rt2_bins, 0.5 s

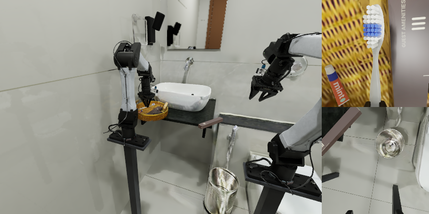R 228 -230 225, 37 22 -90, 17 -97 -17, 39. L 303 365 70, 6 2 -100, -23 -97 -3, 9. Camera -502 -73 429, 86 36 -38, 39 -92 0

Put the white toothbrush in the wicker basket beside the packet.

0 128 128 128 128 128 128 147 127 130 109 127 130 131 237
